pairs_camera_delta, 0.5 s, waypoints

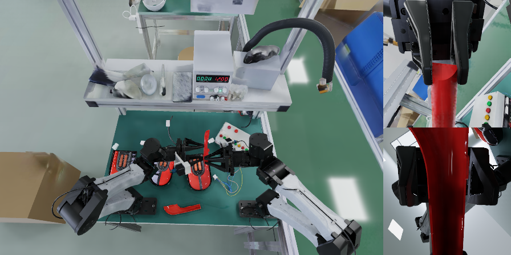R 58 117 736, -98 6 18, 14 86 48, 18. L 37 95 783, 100 -6 -1, 6 88 47, 55. Camera 971, 1 -50 -86

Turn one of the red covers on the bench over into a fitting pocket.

R: position x=+0 y=+0 z=+0 rotation rx=+0.1 ry=+0.0 rz=+0.0 grip=-6 | L: position x=+10 y=-3 z=-2 rotation rx=+1.5 ry=-0.1 rz=-0.6 grip=-5
